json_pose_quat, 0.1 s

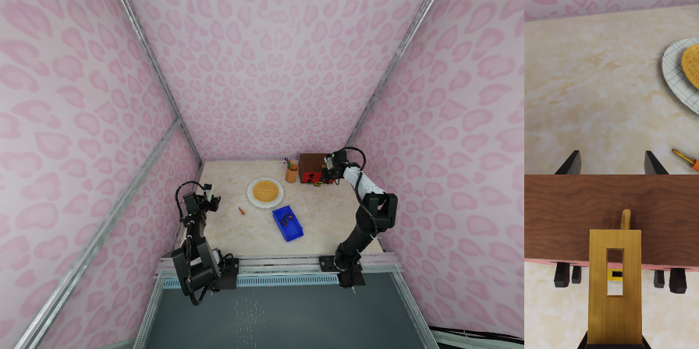R 453 -316 162, 52 2 -85, 2 -100 -2, 23. L 325 343 144, 81 -28 -51, -28 -96 7, 42. Camera -134 87 887, 64 -1 -77, -2 -100 -1
{"right": {"position": [0.453, -0.316, 0.162], "rotation": [0.011, -0.963, -0.007, -0.270], "gripper": 0.023}, "left": {"position": [0.325, 0.343, 0.144], "rotation": [0.100, 0.863, -0.107, 0.484], "gripper": 0.042}}

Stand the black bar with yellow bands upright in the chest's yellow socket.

{"right": {"position": [0.464, -0.320, 0.152], "rotation": [-0.009, -0.966, 0.015, -0.258], "gripper": 0.013}, "left": {"position": [0.334, 0.368, 0.151], "rotation": [0.051, 0.857, -0.069, 0.508], "gripper": 0.043}}
